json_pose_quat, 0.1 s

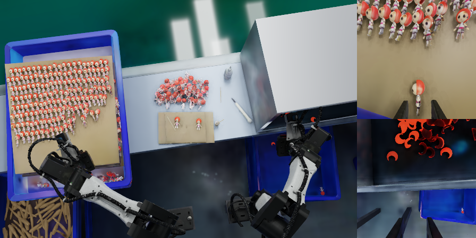R 222 -296 61, 48 3 -88, -6 -100 -7, 26. L 252 413 147, 53 13 -84, 27 -96 2, 26. Camera 29 110 1413, 23 -3 -97, -15 -99 0
{"right": {"position": [0.222, -0.296, 0.061], "rotation": [0.026, -0.968, 0.035, -0.248], "gripper": 0.026}, "left": {"position": [0.252, 0.413, 0.147], "rotation": [0.031, -0.949, -0.133, -0.283], "gripper": 0.026}}

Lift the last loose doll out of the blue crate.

{"right": {"position": [0.283, -0.335, 0.058], "rotation": [0.024, -0.955, -0.054, -0.289], "gripper": 0.027}, "left": {"position": [0.247, 0.412, 0.132], "rotation": [0.019, -0.952, -0.146, -0.270]}}
